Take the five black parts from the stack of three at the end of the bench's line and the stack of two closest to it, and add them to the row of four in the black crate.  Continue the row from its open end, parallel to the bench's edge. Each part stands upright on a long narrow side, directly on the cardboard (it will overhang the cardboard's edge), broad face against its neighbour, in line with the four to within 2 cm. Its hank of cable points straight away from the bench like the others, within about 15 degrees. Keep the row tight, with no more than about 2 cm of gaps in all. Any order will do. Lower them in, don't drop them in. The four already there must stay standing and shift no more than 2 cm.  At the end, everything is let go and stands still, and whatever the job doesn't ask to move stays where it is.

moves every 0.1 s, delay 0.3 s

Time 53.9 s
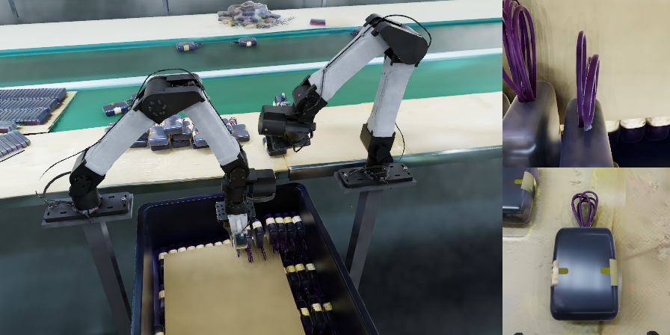C537 R521663499483573567597499526075 L488712452494599508401495485025

L501507496496499499490
L500507496496499499490
L499506497496499499490
L499504499
L500502499
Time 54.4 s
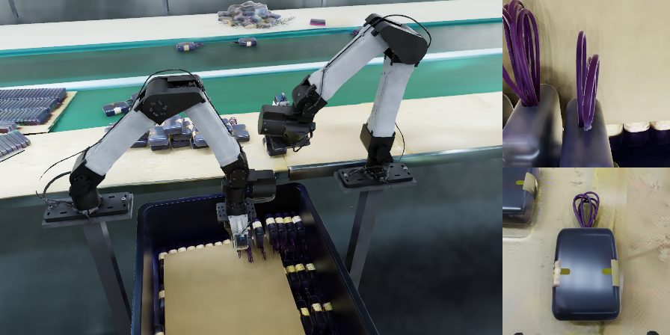C537 R521663499483573567597500526075 L489713452495600507401496485025

hold
hold
hold
hold
R499507504 L499502500
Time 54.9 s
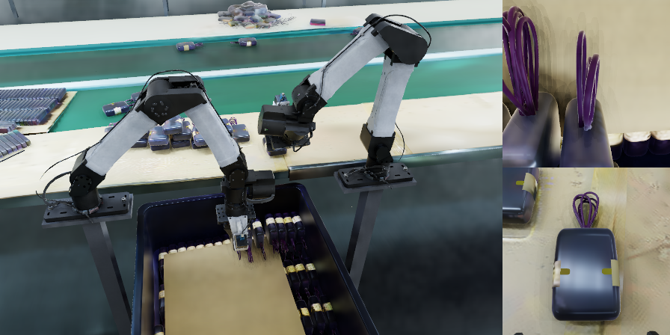C537 R521663499483573567597500526075 L489714452496600504401497484025

R498514509 L499503500
R497521513 L499503500
R497526514 L500502500
R496524513499497500500 L500501500501500500514
R494520511499496500500 L500501500501500500507
R492515509499496501500
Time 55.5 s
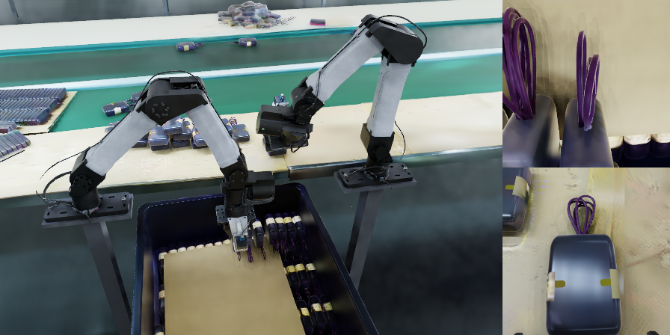C537 R521666502485572567597499523075 L489715451496600504401497484025

R493514508499496501500
R496511504499496501500 L499495500
R498509501500496500500 L499489500
R499506498500497500500 L500482501
R500505498 L500475501
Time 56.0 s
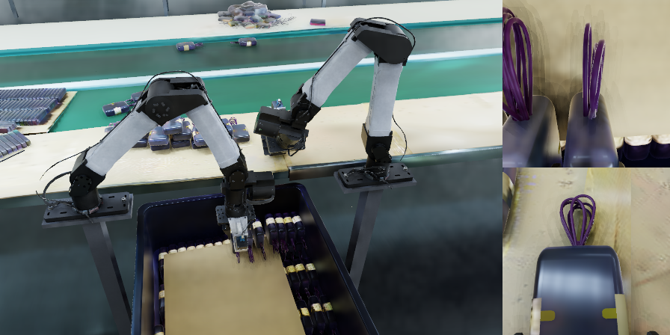C537 R520672507485573567597498523075 L489715451496600504401497483032

R502505498 L502460501
R501504498 L504448501
R502504498 L504453501
R501503499 L500453499504503501500
R501502499 L496453497507506503500
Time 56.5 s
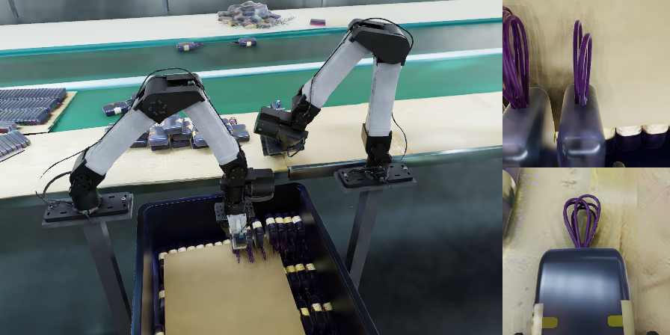C537 R519673508484573567597499524075 L488711451495600504402495483032

L497459498507506502500
R500500500499500500474 L499459496510510501500
R500500500500500500474 L497462496512512502500
R501489498500500500486 L495465495515514503500
R501478496500499500489 L495466495516516503500
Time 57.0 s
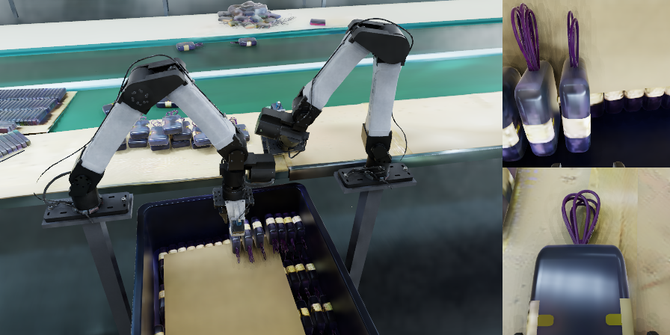C537 R519674507483573566597499526069 L487698451493599508401494486032

R501463495500500500489 L496469497515515503528
R497450493500500502489 L496472500514513503528
R495444492 L496474501513512502515
R499460495 L499477502510508501500
R499468488496496498490 L499476500511510501500
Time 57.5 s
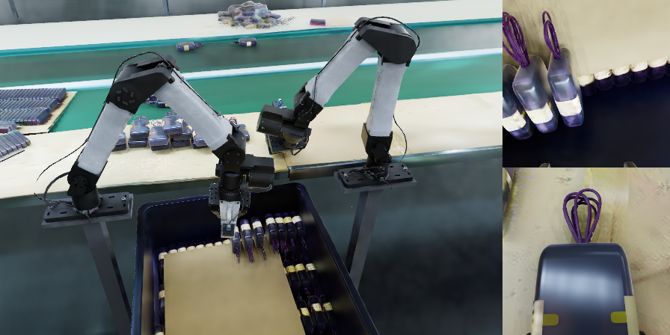C537 R521669506484574566596497527060 L484690447490597524401490501052

R495470481493492496490 L497475499512511502500
R491470480492491498490 L498476499511511501500
R484475476490487499490 L497474498513512502500
R484485474488484497490 L495472499514513502500
R481493470485481496490 L493471497516515504500
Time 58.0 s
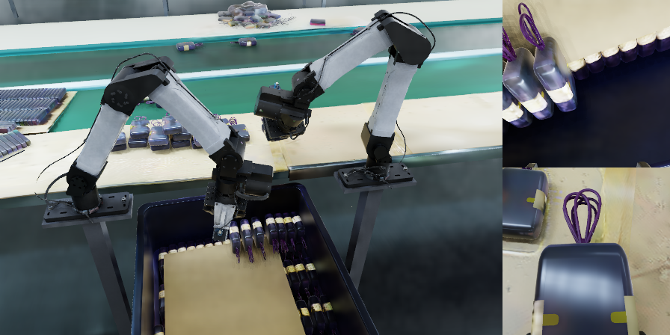C537 R517657502481577561595498531060 L482687446489593536402484510059

R477496468484479496490 L492470497517516504500
R475499467483479497490 L491470498518516505500
R474501466483478496490 L490471500518516505500
R474501466483478496490 L489470500519516505500
R473499466483478497490 L489470500519516505500
